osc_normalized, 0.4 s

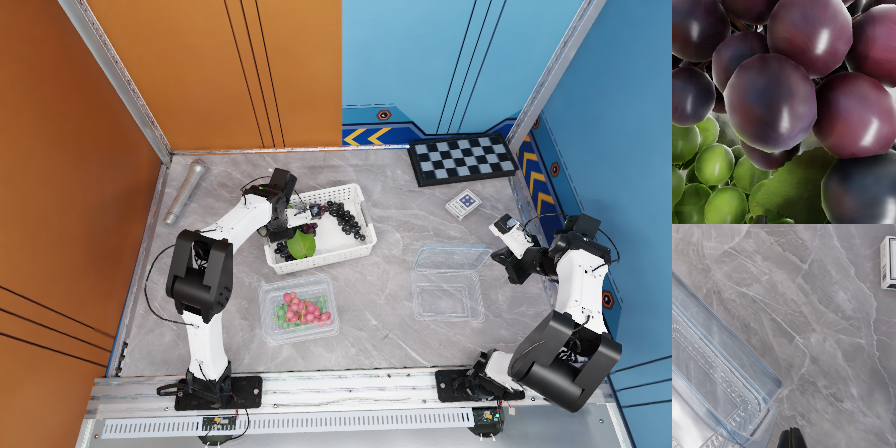R 269 -364 149, 47 42 -78, 65 -76 -1, 0. L 416 173 53, 25 2 -97, -93 -26 -25, 13. Camera -107 22 976, 50 0 -86, -3 -100 -1

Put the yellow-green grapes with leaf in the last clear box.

[0.000, 0.000, 0.000, 0.000, 0.000, 0.000, 1.00, 0.000, 0.000, 0.000, 0.000, 0.000, 0.000, 0.85]
